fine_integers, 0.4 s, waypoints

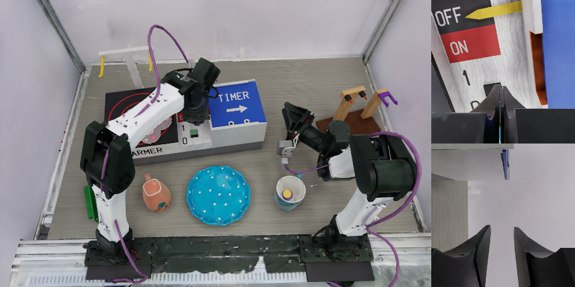R 388 -193 151, 65 76 -1, 3 -1 100, 25. L 370 83 139, 47 0 -88, -6 -100 -3, 0. Camera -193 7 938, 51 2 -86, -1 -100 -3
38759,-19289,15137,7033,18221,18131,2511,37046,8278,13909,-30299,1047,-7515,0

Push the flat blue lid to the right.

38761,-19288,15169,7053,18276,18108,2448,39775,7301,16354,-30078,673,-9542,0
